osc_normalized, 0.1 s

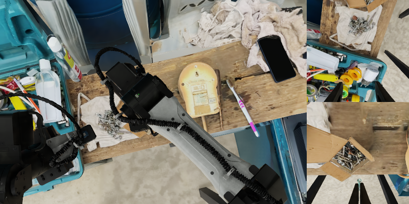R 339 -41 95, -3 -2 -100, 3 -100 2, 3. L 310 172 175, 22 -16 -96, -95 -27 -17, 50. Camera 245 -28 818, 19 -4 -98, -22 -98 0

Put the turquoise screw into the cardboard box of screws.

[0.001, 0.003, -0.015, 0.000, -0.004, -0.007, 1.00, 0.000, 0.000, 0.000, 0.000, 0.000, 0.000, -0.07]
